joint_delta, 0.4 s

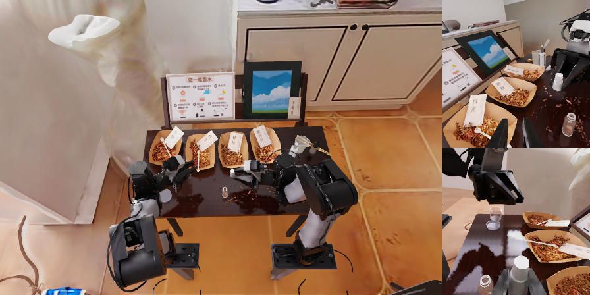R joints 15 100 20 68 -66 -20, 253 2 110, 15 99 -8, 98 -14 14, 20. L joints 17 67 13 35 72 25, 264 147 150, 55 -83 -11, -83 -54 -12, 18. Camera -154 30 940, 53 2 -85, 1 -100 -2

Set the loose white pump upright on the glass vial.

R506489494528493500497 L500500500500500500501
